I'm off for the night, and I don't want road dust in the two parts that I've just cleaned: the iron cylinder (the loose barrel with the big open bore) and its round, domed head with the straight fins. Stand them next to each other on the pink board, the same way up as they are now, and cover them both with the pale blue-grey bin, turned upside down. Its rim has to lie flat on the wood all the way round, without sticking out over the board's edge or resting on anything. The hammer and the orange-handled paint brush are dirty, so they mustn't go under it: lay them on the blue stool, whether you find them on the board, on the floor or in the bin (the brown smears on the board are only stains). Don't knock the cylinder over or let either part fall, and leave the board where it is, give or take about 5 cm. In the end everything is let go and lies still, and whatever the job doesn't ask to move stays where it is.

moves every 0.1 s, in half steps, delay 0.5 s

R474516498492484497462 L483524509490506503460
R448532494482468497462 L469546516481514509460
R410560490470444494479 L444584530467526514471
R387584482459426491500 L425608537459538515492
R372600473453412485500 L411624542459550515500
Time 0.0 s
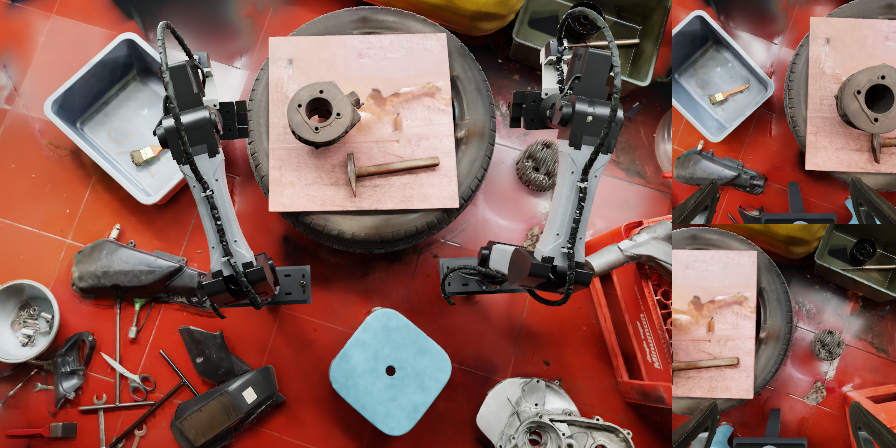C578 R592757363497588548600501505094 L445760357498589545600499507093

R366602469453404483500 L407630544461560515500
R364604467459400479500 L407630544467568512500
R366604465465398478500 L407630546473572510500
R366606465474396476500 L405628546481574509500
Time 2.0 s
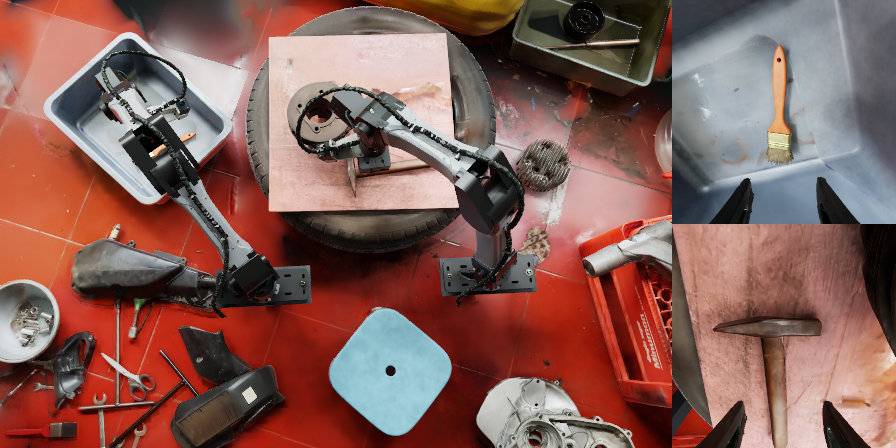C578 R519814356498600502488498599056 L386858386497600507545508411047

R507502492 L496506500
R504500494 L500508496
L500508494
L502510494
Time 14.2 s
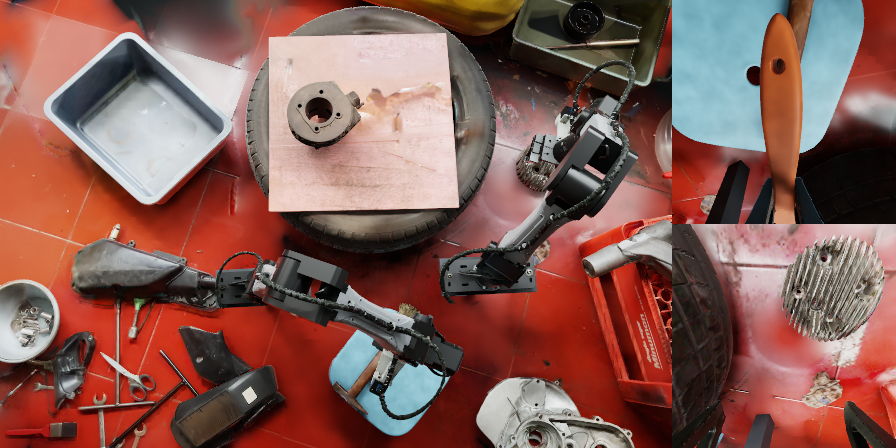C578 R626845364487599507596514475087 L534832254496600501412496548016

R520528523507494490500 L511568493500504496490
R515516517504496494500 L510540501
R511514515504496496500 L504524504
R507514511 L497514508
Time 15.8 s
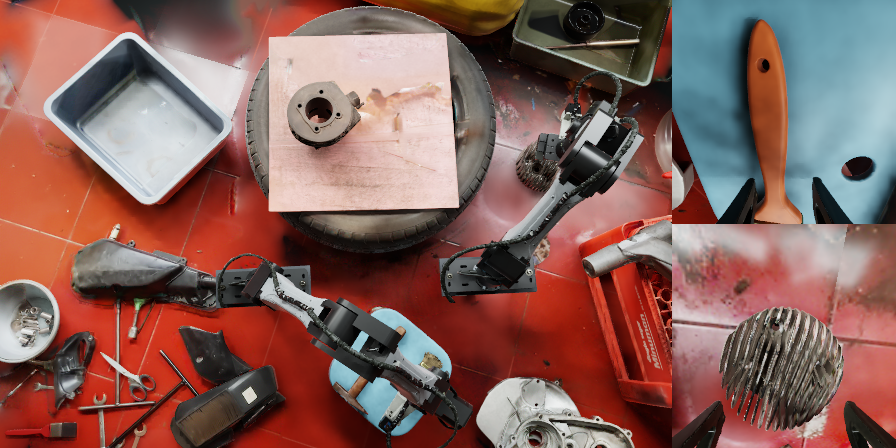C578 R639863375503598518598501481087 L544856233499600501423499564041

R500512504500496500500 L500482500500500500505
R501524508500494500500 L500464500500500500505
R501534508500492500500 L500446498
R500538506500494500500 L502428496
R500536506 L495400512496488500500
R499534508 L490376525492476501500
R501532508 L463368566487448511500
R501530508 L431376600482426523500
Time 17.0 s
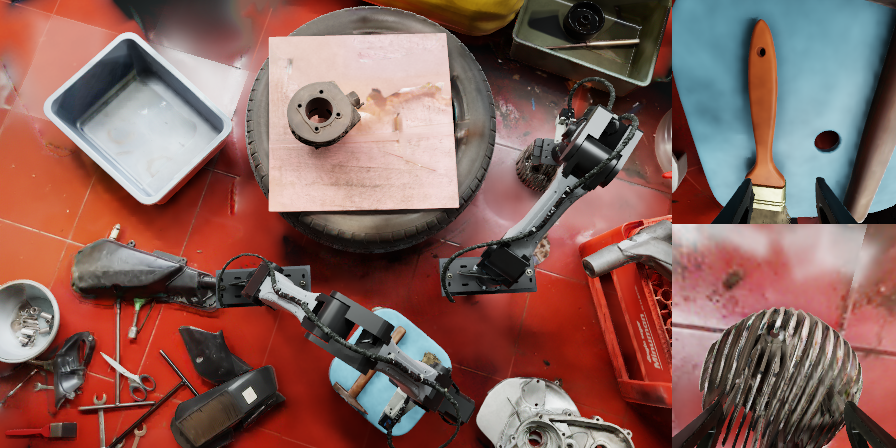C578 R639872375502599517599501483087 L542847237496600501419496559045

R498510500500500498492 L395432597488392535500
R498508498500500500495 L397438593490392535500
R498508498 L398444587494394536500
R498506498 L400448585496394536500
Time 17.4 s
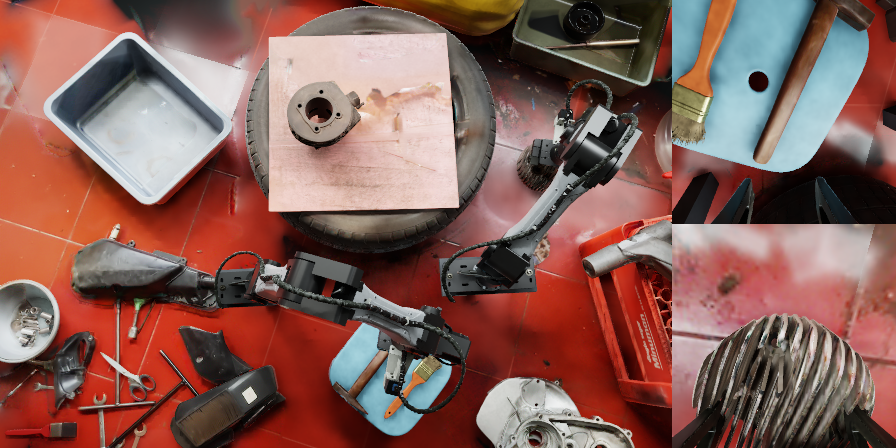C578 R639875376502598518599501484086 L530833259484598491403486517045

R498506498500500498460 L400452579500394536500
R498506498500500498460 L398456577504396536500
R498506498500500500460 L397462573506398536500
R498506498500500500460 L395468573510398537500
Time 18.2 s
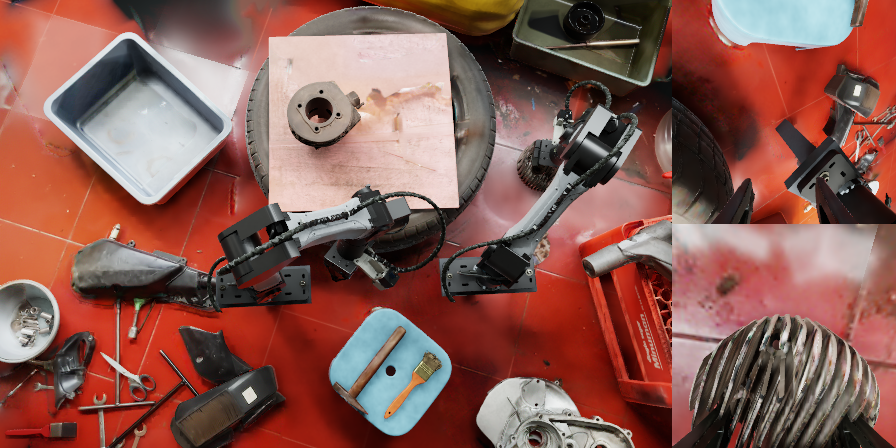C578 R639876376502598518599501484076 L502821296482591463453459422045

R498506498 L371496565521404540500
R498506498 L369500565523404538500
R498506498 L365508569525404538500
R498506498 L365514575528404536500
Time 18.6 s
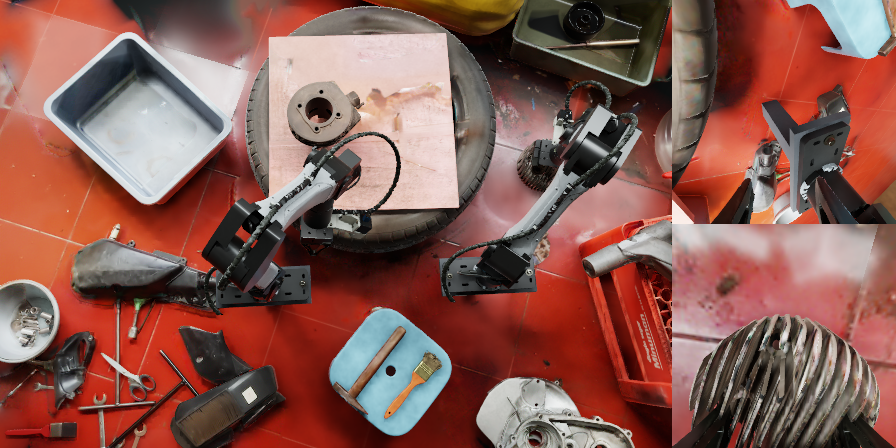C578 R639876376502598518599501484076 L486819310490591459511460409045

R498506498 L358520581530404536500
R498506498 L354520590534404534500
R498506498 L343522596538404533500
R498504498 L335524599542404531500
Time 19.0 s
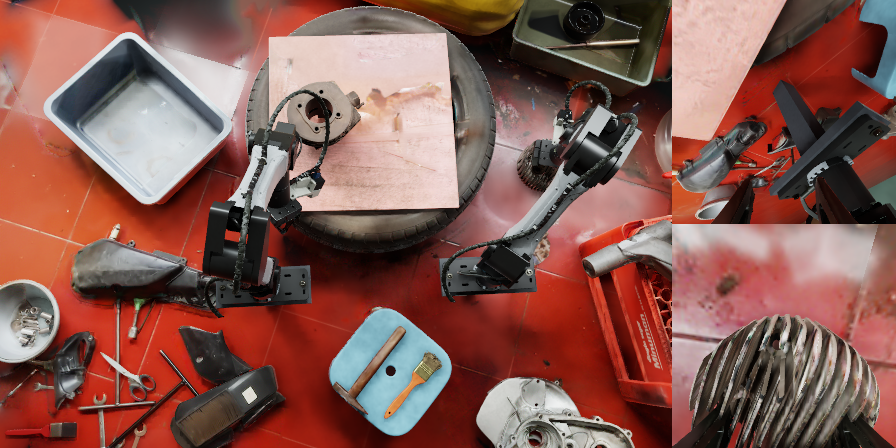C578 R639876376502598518599501484076 L466820321496592462564473428045

R498506498 L329526599544408529500
R498506498 L327526600546412527500
R498506498 L323524602550420525500
R498506498 L320522604552426526500
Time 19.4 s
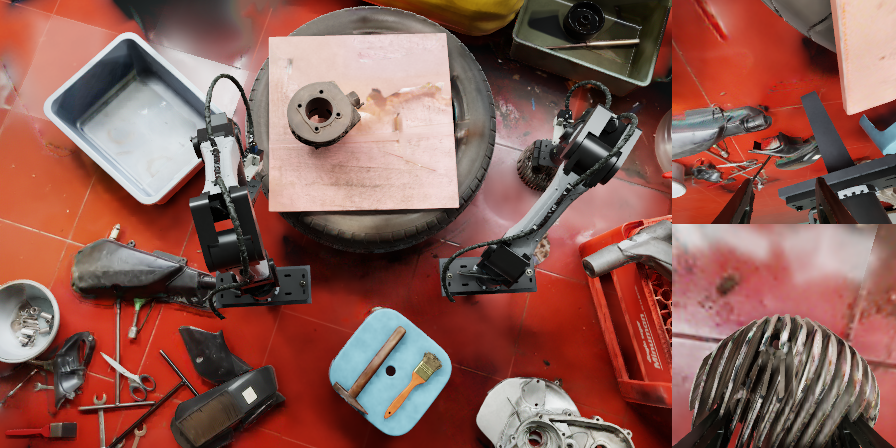C578 R639876376502598518599501484076 L445825330501595470595490471045

R498506498 L319520602557434524500
R498506498 L319518604558440524500
R498506498 L317516602560446526500
R498506498 L317512602562452526500
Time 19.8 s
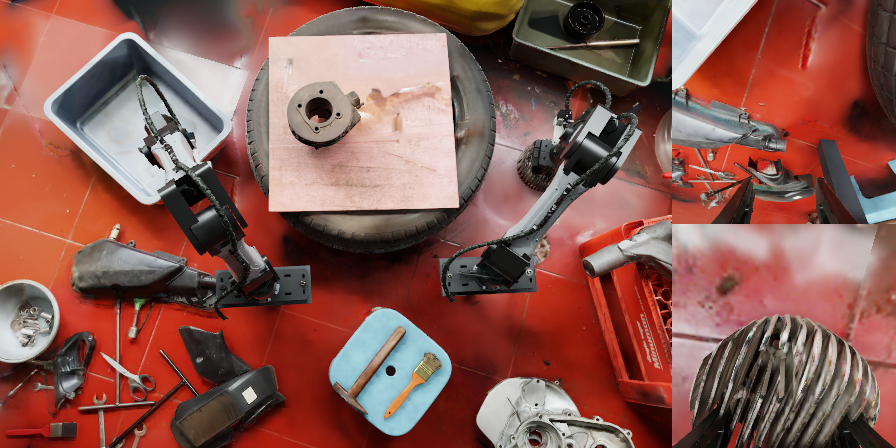C578 R639876376502598518599501484076 L419832341500599486598502519045

R498506498 L327506598560460528500
R498506498 L335498593558466528500
R498506498 L360488585552474528500
R498506498 L377482576548480527500
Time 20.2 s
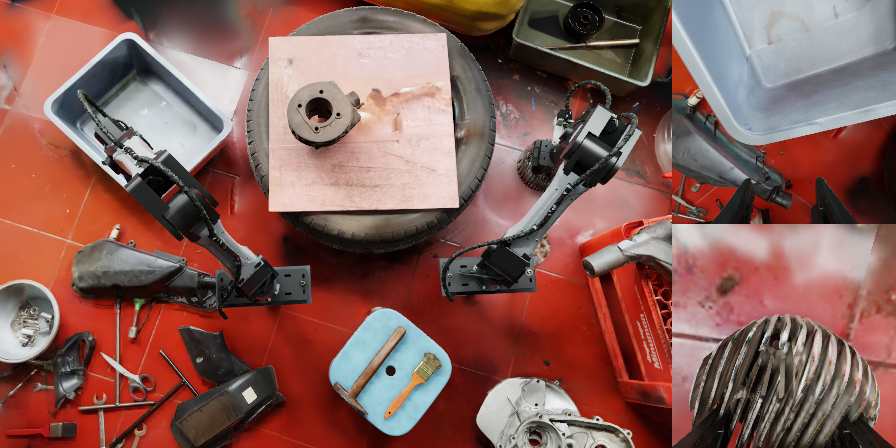C578 R639876376502598518599501484076 L393840351493600506585503552045

R498506498 L412472560537486523500
R498506498 L441466546525492518500
R498506498 L459462535519496513500
R498506498 L468462532515498513500
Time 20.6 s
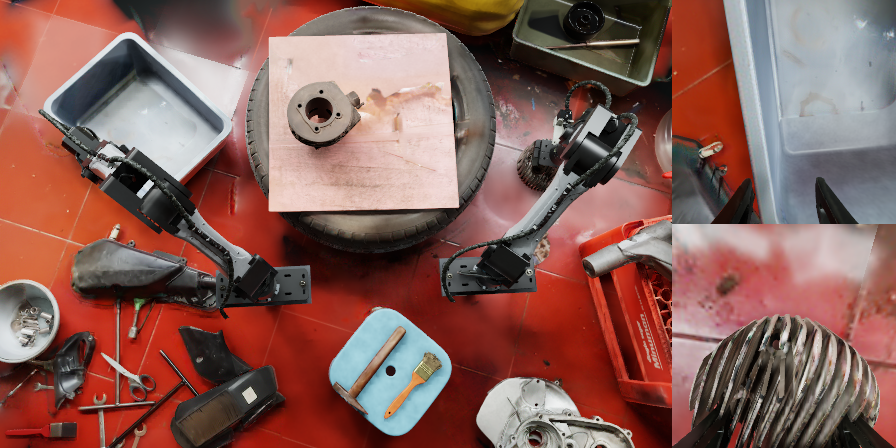C578 R639876376502598518599501484076 L370847360481595525572496569045

R498506498 L470464528513498511500
R498506498 L472466524511498511500
R498506498 L476470522509498509500
R498506498 L485480515506500506500
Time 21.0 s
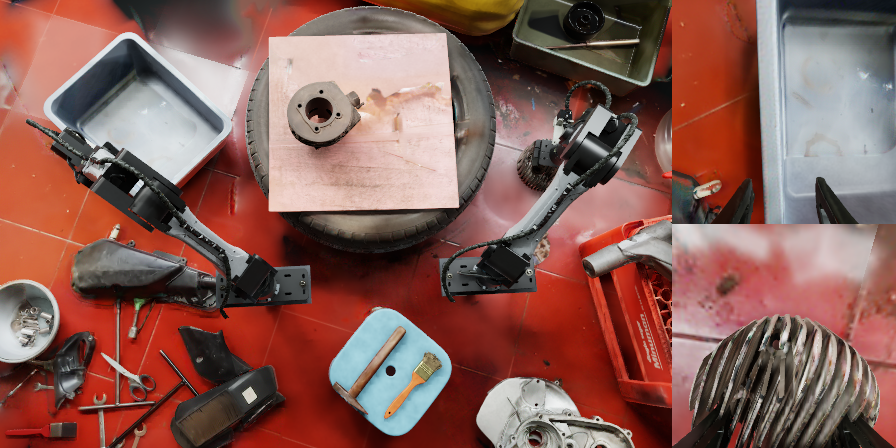C578 R639876376502598518599501484076 L361849365474590535568491573045

R498506498 L493488508
R498506498 L498494504
R498506498 L500496502
R498506498 L500496502
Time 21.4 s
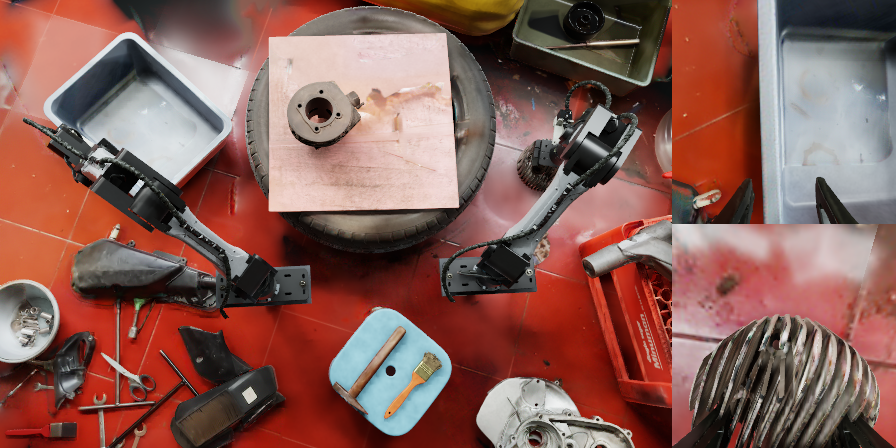C578 R639876376502598518599501484076 L358847367471588538568490573045

R498506498
R498506498
R498506498
R498486498 L502518498
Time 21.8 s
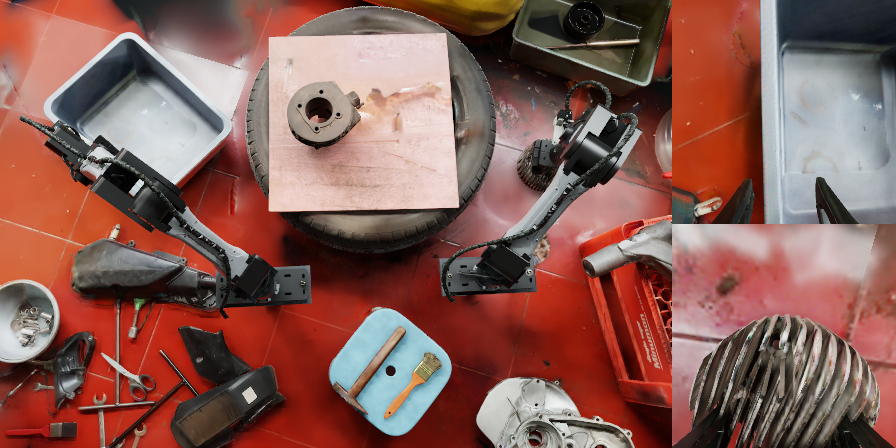C578 R639876376502598518599501484076 L356845368469586540567490573045

R498466498 L504536496
R496434498498498500490 L506558494500498500500
R496400500498496500490 L511582491
R492354499500488500490 L517600487496498496500
R493318512504482496490 L517602487496498494500
R491296521509474493490 L513584489
R481294521509470493490 L509568491
R463300518506466494490 L509548493
R447306512506464494490 L511536493
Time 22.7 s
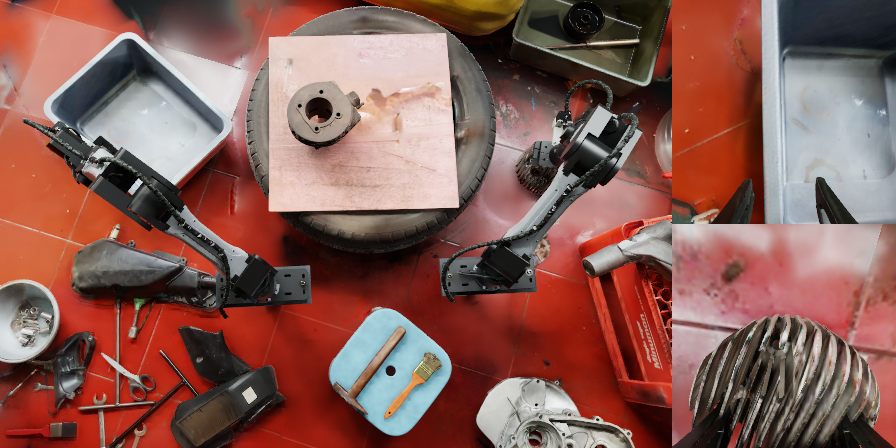C578 R638873373499599514599503485076 L355849369468585541568490573045

R429312509506464496490 L513528491498498498460
R417316506506466496490 L513526491496498498460
R397330509506466498490 L515528489496500496474
R381342510508468499490 L517530487496500496495
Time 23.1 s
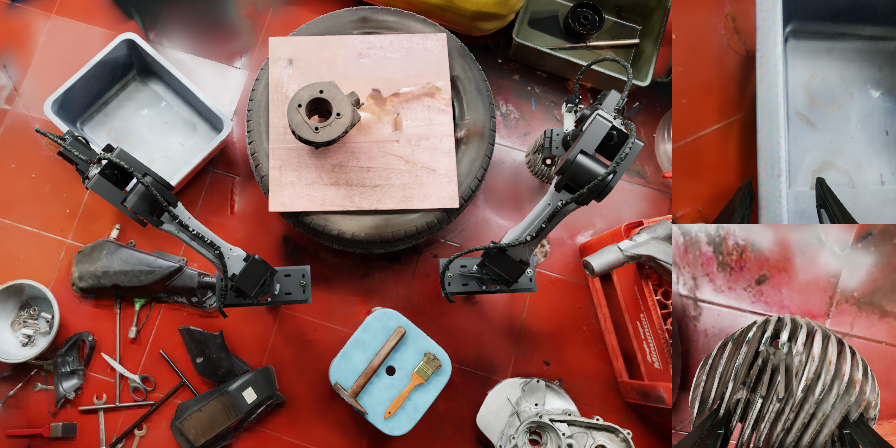C578 R637849375500599515600501494076 L356859369468586541567490573046

R363366509506470500490 L515530485494500496495
R355382506506474502490 L515528487494500496495
R351402506504478502490 L515528487492500495495
R351412506506482502490 L515528485492500495495
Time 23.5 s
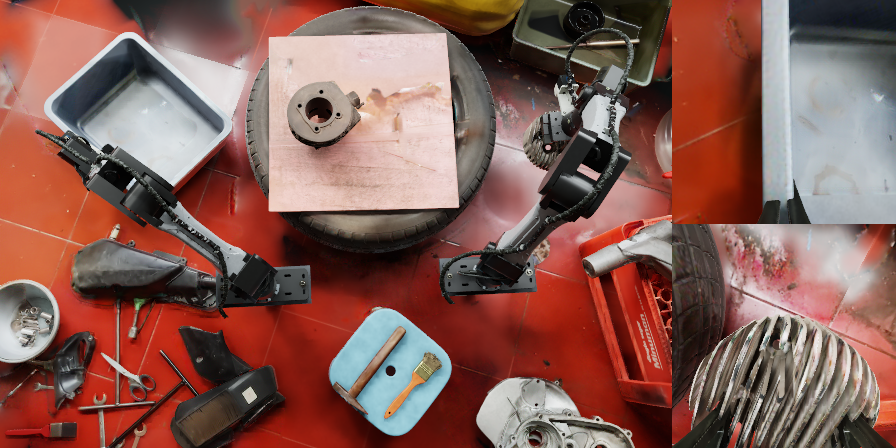C578 R627827376498599514599500512076 L355860369467585541567490574005

R361422507508486503490 L515528485492500495495
R369426507510490501490 L515528487492500495495
R393432509512496501490 L515528487492500495495
R409438510514500501490 L515528487494500496495
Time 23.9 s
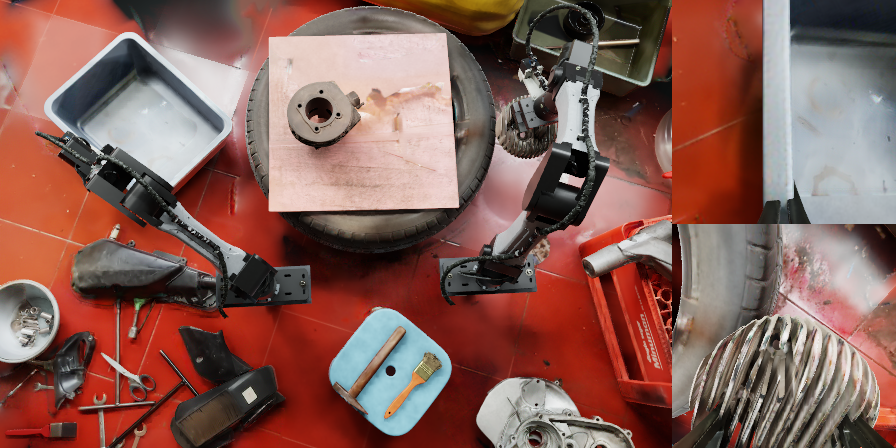C578 R605813379494599511595502531076 L355860369467584542566489574005

R447446508514504501490 L515528487494500496495
R478452504512508501490 L515528487494500496495
R498454506512508501490 L515528487492500495495
R501454508512506501490 L515528485492500495495
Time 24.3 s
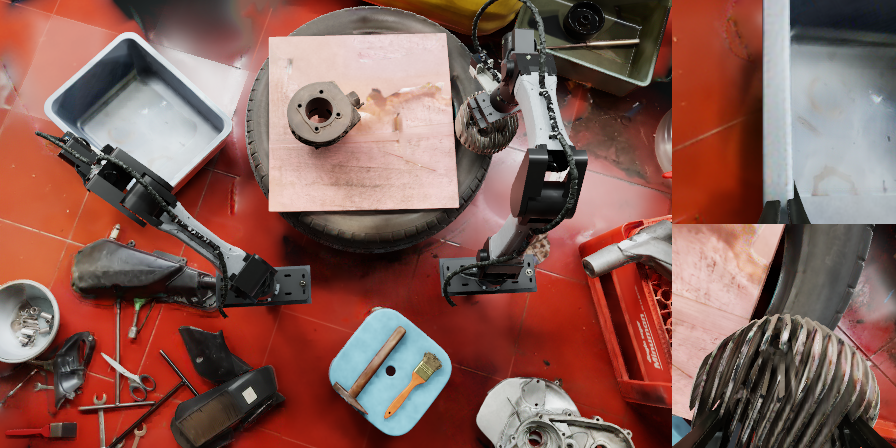C578 R582810380492599507590504544076 L355860369467584542566489574005

R499454508512506501490 L515528485492500495495
R499454508512504501490 L515528487492500495495
R499458508512504501490 L515528487492500495495
R498466504512502503490 L515526487492500495495
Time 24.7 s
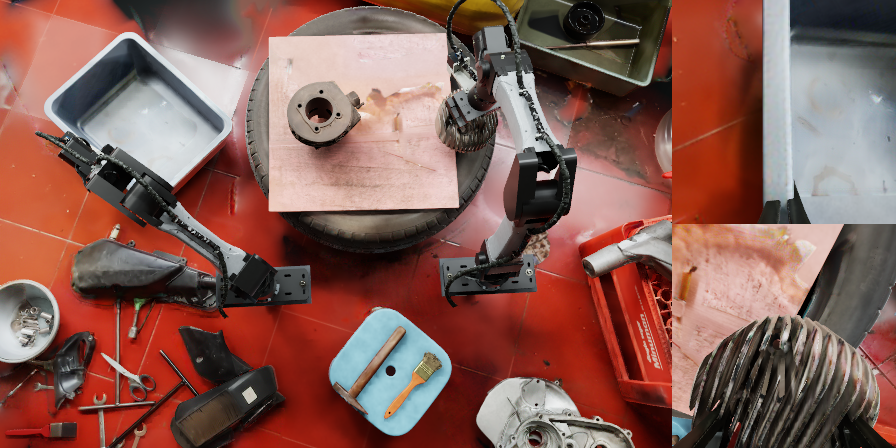C578 R572808380492599508589504546076 L355860369467584542566489574005

R498474502508500503490 L515528487492500495495
R498486500 L515528487492500495495
L515526487492500495495
R498504502 L515528487492500495495
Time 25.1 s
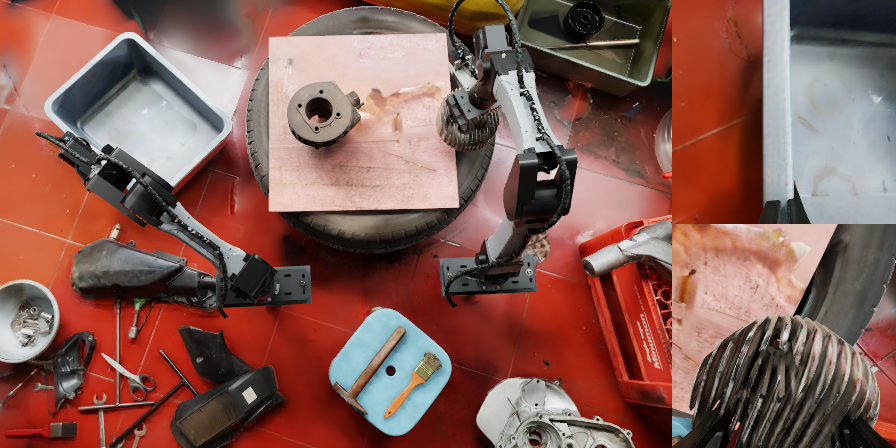C578 R572806381492599509590503544076 L355860369467584542566489574005

R498504502 L515528487492500495495
R498504502 L515528487492500495495
R498504502 L515528487492500495495
R498504502 L515528487492500495495
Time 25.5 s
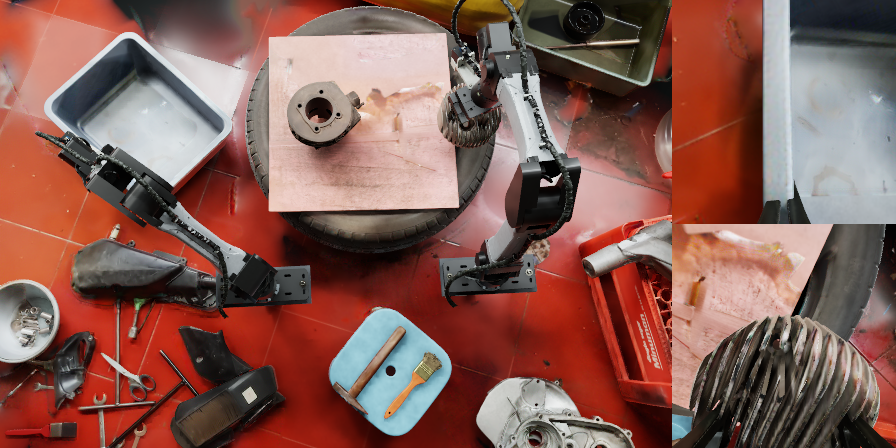C578 R573802380492599512590502544076 L355860369467584542566489574005

R498504502 L515528487492500495495
R498504502 L515528487492500495495
R498504502 L515528487492500495495
R498504502 L515528487492500495495
L515528487492500495495
L515528487492500495495
L515528487492500495495
R470506500 L515526487492500495516
R440510502498496498490 L515528487492500495516
R403516505498494498490 L515526487492500495513
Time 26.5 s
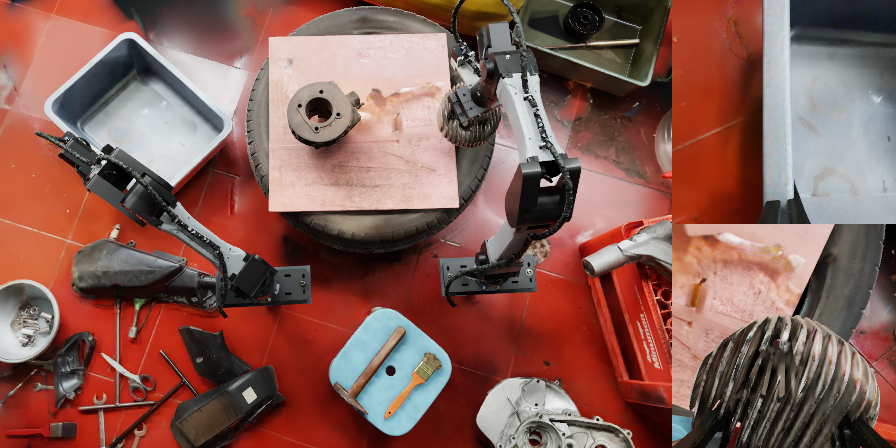C578 R572802381491599513590502544076 L355860369467584542566489574005

R379520508500494498490 L509512493
R375522514 L498492502
R381522518506504498490 L494484506
R396532521510508497490 L494484506
R408540520510510497490 L494486506
R445554518510512497490 L494486506
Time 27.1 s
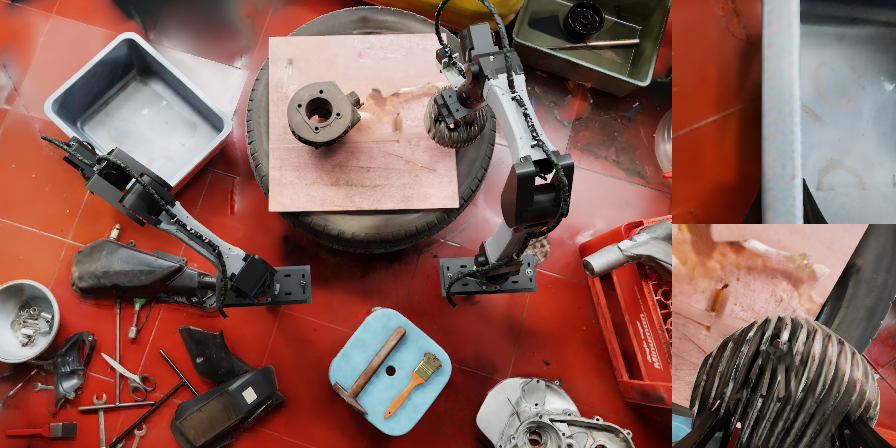C578 R562803380490599511587503548076 L358865367469587539566490575020

R475562518508512495490 L494484506
R497560516506510494490 L492484505
R509558513505510492490 L492484505
R507542511502508494490 L492484505
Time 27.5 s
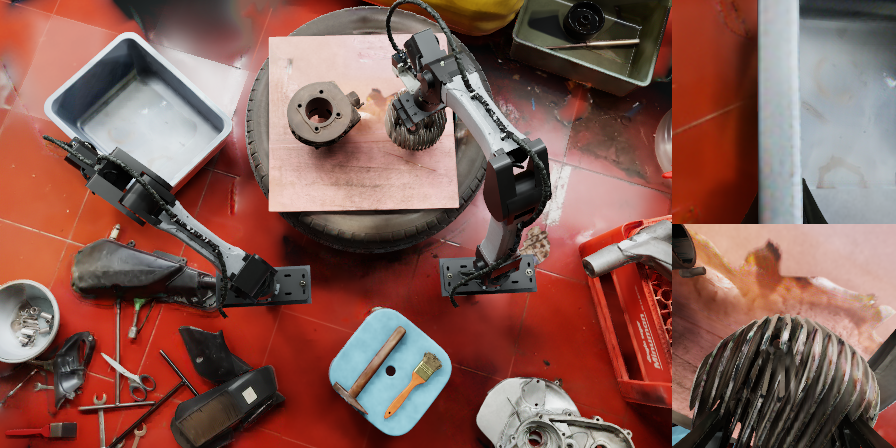C578 R542808380488599511585504553076 L358865366470587538566490574020

R507526509504506494490 L492486505
R505514508504506494490 L492486505
R508512507504504494490 L494486504
R508512503502504494514 L494488504
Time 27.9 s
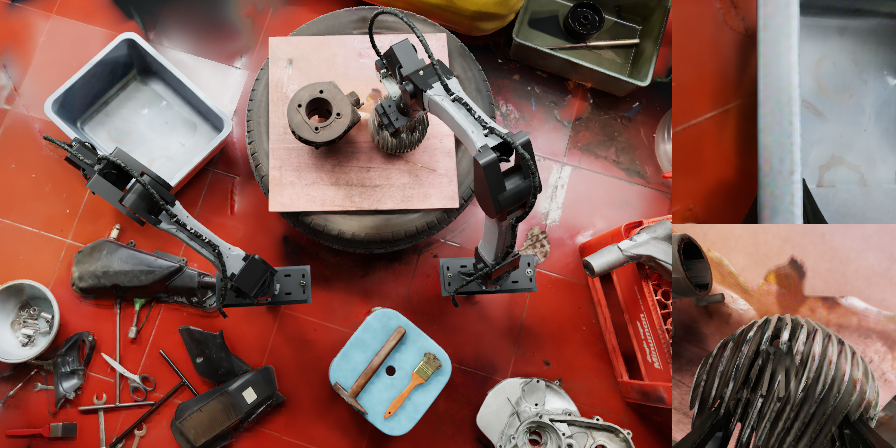C578 R535815381488598514586503551076 L358866366470587538566490574020

R508512503500504494506 L496494502
R508512501500504494505
R510512497498502494500 L502504498
R508512495498502494500 L502504498
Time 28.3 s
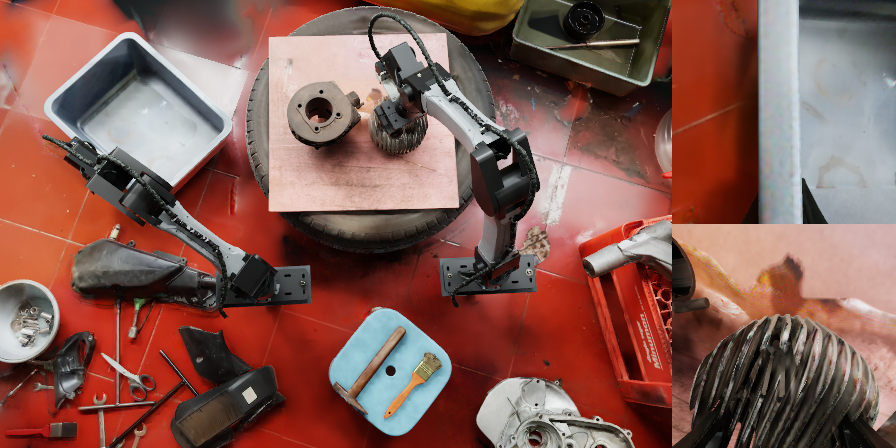C578 R535818382488598515587503550076 L358865367469587539566490574020

R508512495496500494500 L502504498
R508512495 L502504498
R508510495 L502504498
R506510494 L502504498
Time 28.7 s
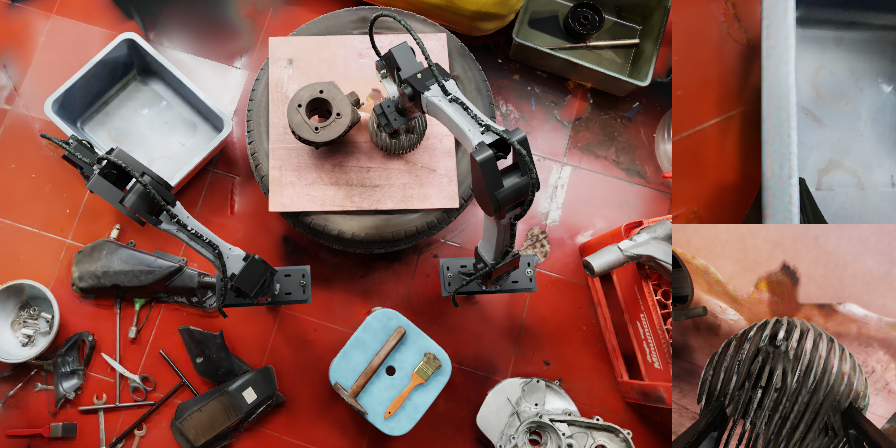C578 R535818383488598517587502549082 L357863367468586539566490574020

R506510494 L502504498
R506510494 L502504498
R504510494 L502504498
R504508494 L502504498
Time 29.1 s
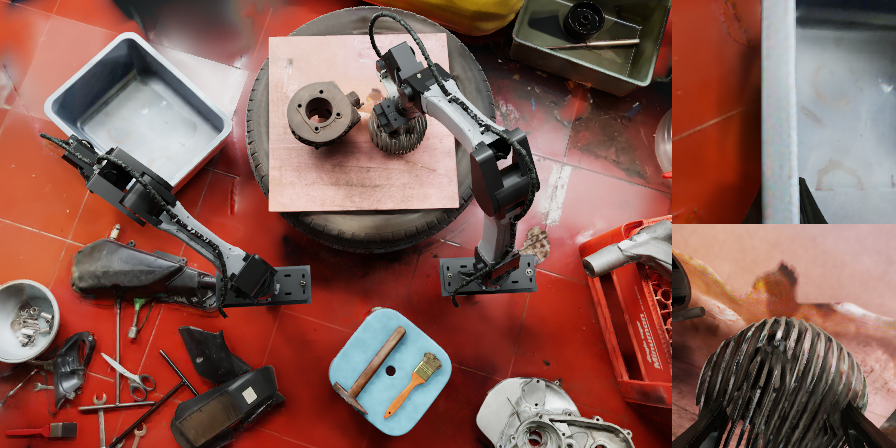C578 R535818383489598517588502548082 L357863367468586539566490574020

R500506496 L502504498
R500504496 L502504498
R498504496 L502504498
R498502498 L502504498
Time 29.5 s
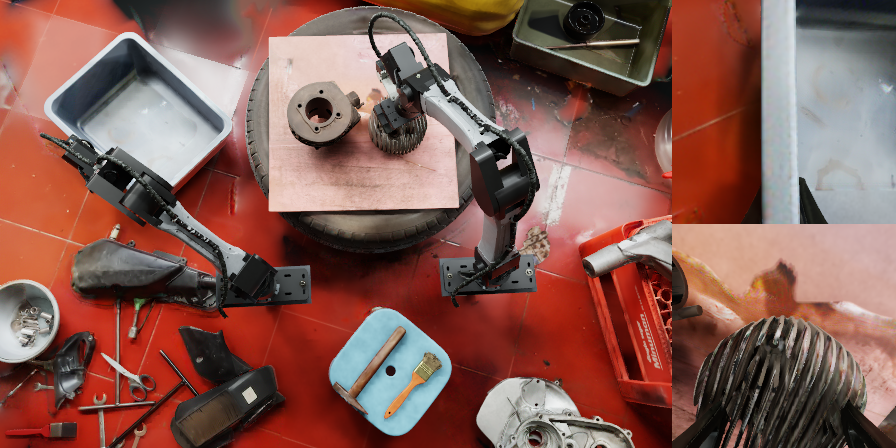C578 R536818383490598517588500548082 L357863367468586539566490574020

L502504498
R498502498 L502504498
L502504498
L502504498
L502504498500500498480
L502504498500500498480
L502504498500500500493
L502504498500500500495
L500504498500500500495
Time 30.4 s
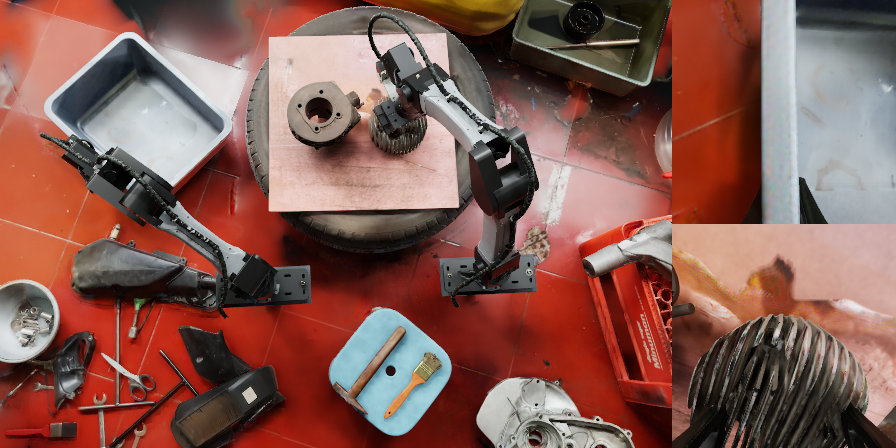C578 R536819383491598517588500548082 L357863367468586539566490574020

L500504498500500500495
R502486500 L502486498
R502474500 L502466500
R502462500 L496436500500502504495
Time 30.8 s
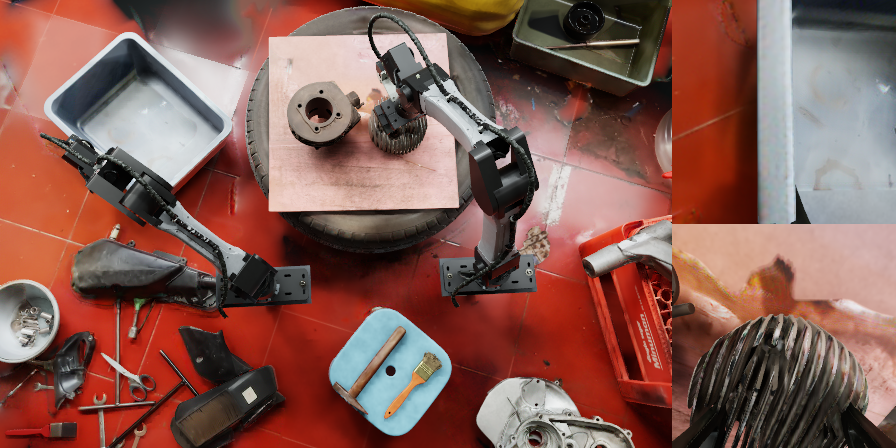C578 R536819383491598516587500549082 L357863367469586540566489574005

R500450500 L488408501499504510495
R498444504 L475372510500514526495
R497440508506502504500 L462346523503524540495
R500430504516500503500 L461328539511538551495
R502418502526498500500 L460316555518548555495
R506402494554496498500 L473304572526558558495
R509388491580496497500 L482292587534564558495
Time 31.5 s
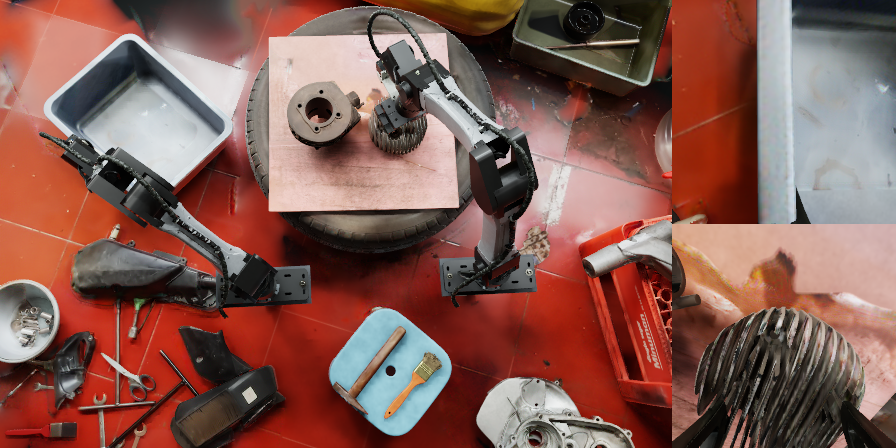C578 R536817382492599513587500549082 L358860366468587537567493574005

R511390483598498501500 L499282598542568557495
R506390500612504508500 L515276607548572555495
R507394515615512520500 L533272610554574556495
R505394520614516530500 L546272613556576554495
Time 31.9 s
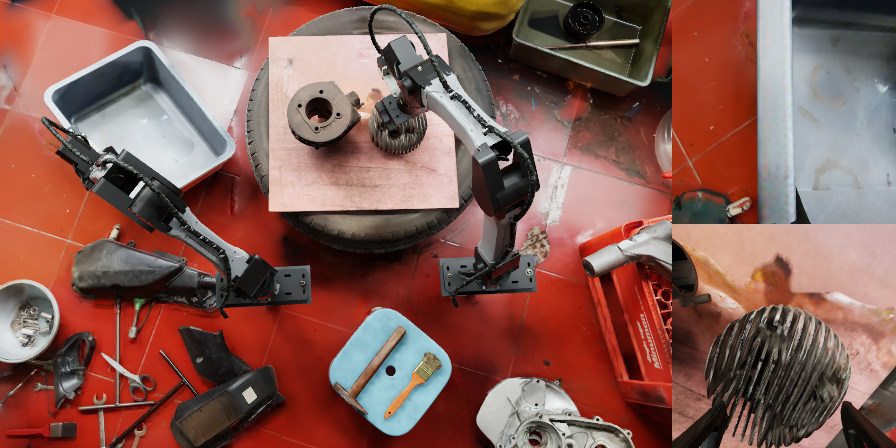C578 R537811382494598516587498549082 L357848363461585535578510561005

R505388520609520542500 L561274610558578554495
R503380516605522549500 L567274607558578554495
R503374508598522559460 L575274599558576556495
R506372498592522566460 L580274594558574556495
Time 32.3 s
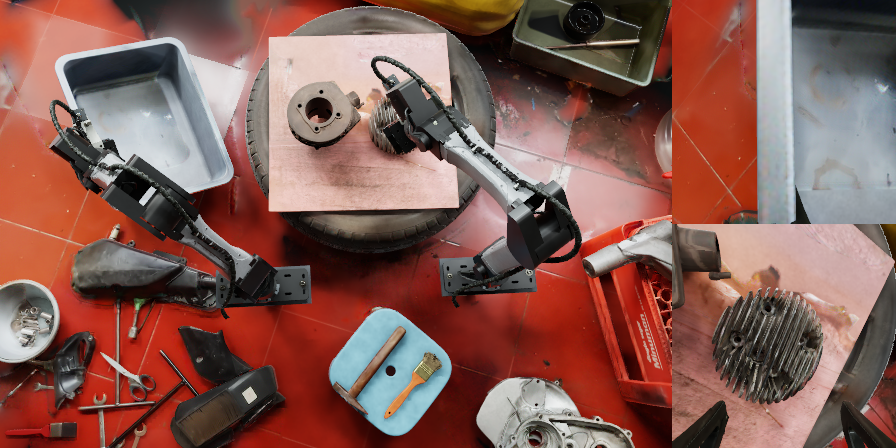C578 R541803372496586550584476549082 L358832368458576549589525538005

R509376491583518572460 L586276586560574558495
R511378485577516573464 L591278580560574560495
R515384483565512571472 L595280575558572562495
R515388479558510566491 L598284569558570564495
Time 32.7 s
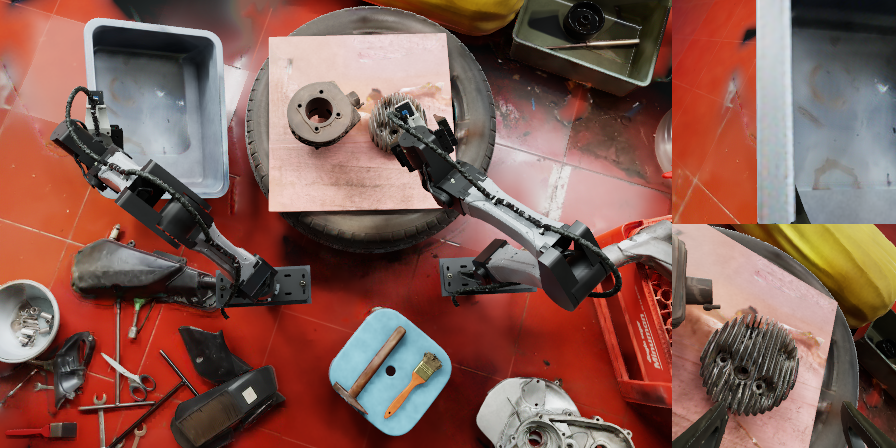C578 R544798369491557581588466534073 L367815378465563569592538512005

R513398487544508553500 L600286561557568568495
R511414491533506542500 L601286553559566570495
R508430497524504532500 L599286547559562574495
R508444495518504525500 L597286541561560576495
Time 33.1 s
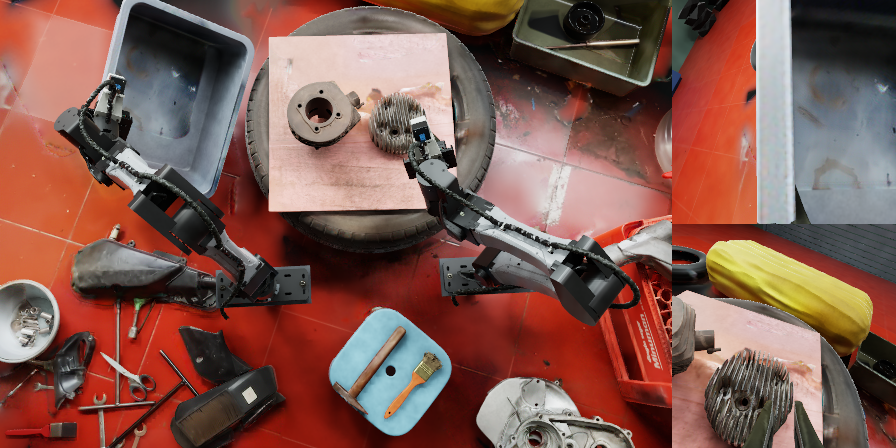C578 R545792366486527595595478520011 L377800387477547585583555492005

R508454495515502521500 L596286537561556578495
R508458495515502519500 L592286530563554582495
R506464494513502517500 L584288526563548580495
R502478496507500511500 L583298520563544580495
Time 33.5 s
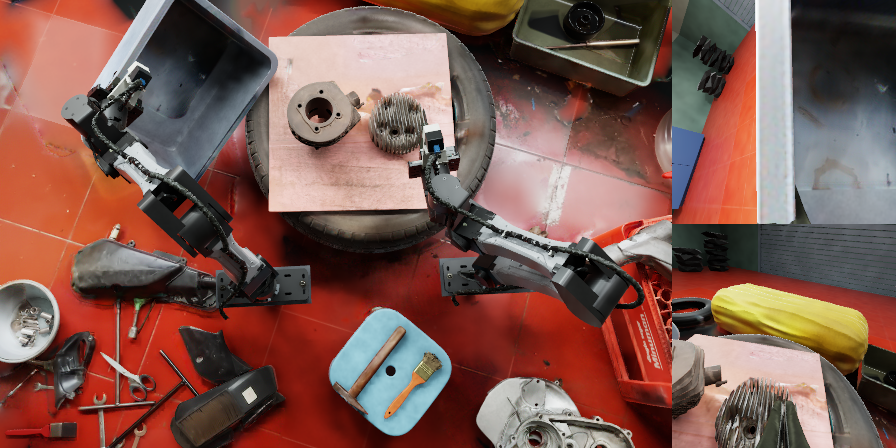C578 R545785365485510598598491516004 L388787395493533594565574480005

R500488498504500506500 L571316513557536574495
R500494498 L562328506554530568495
L544346499548520557495
L530358496545514549495
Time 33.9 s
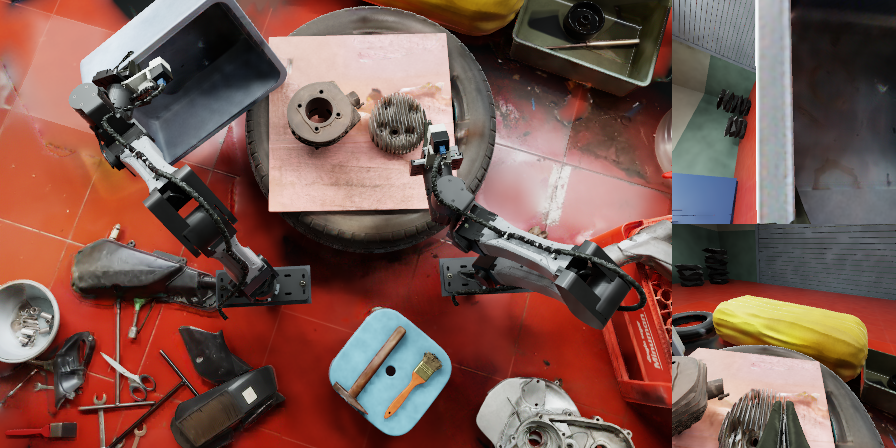C578 R546781365486505599599495514004 L397778400505522597544587478005

L520368493541510543495
L515372493539506541495
L515372493539506541495
L513374493537506541495
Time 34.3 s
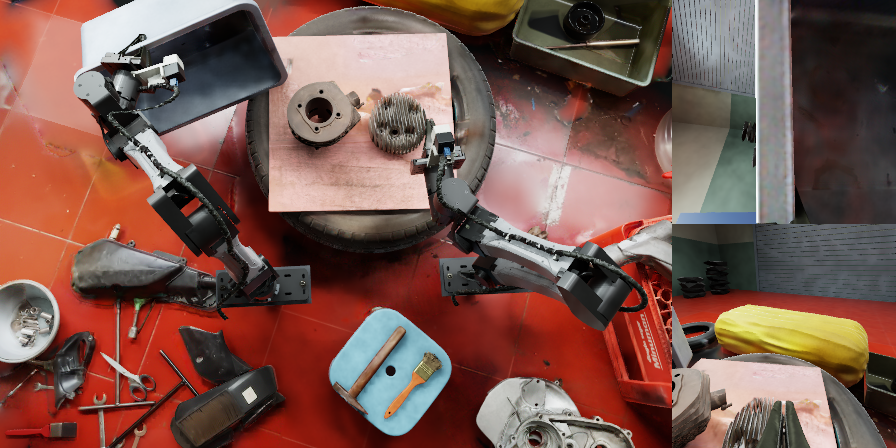C578 R547778364486501599599499514004 L406768405519512597521596484005

L513378493538504537495
L511394493532504528495
L511422493523504516495
L508456497514504507495
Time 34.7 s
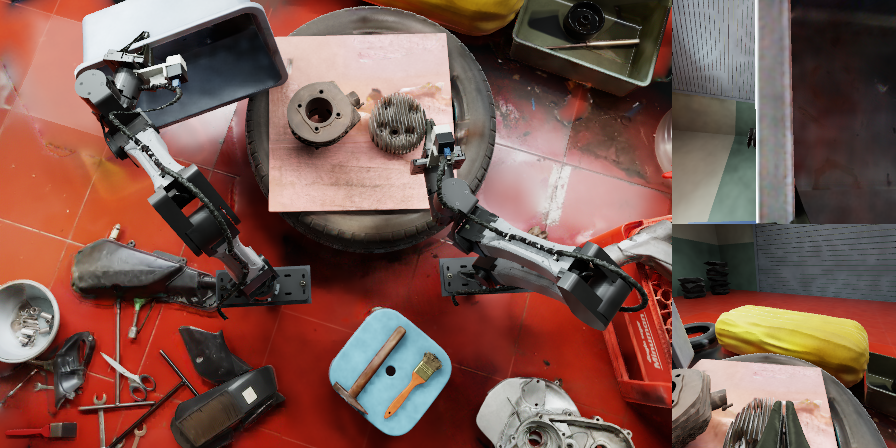C578 R547778364486501599599500514004 L408766405522510597518597486005

L502488500
L496508502
L494514504496496494495
L492514503496496494495
